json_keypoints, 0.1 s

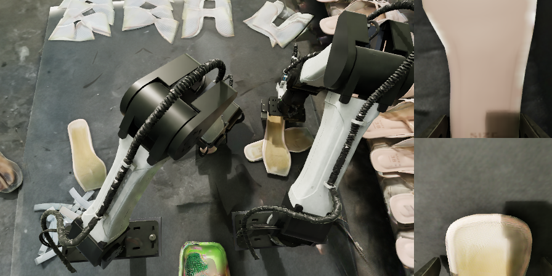R 340 -292 16, -1 1 -100, -15 -99 -1, 94. L 298 -47 16, 35 1 -93, -2 -100 -1, 68. Camera 46 -8 749, 30 -5 -95, -6 -100 3
{"right": {"points": [341.7, -293.6, 136.1, 348.5, -236.1, 16.5, 331.3, -348.8, 15.7]}, "left": {"points": [255.6, -47.2, 128.5, 297.3, -90.7, 15.8, 299.1, -2.3, 16.9]}}

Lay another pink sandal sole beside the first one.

{"right": {"points": [341.6, -293.6, 136.1, 348.1, -238.0, 16.4, 331.5, -347.1, 15.7]}, "left": {"points": [255.5, -47.2, 128.4, 297.4, -85.6, 15.6, 298.8, -7.3, 16.7]}}
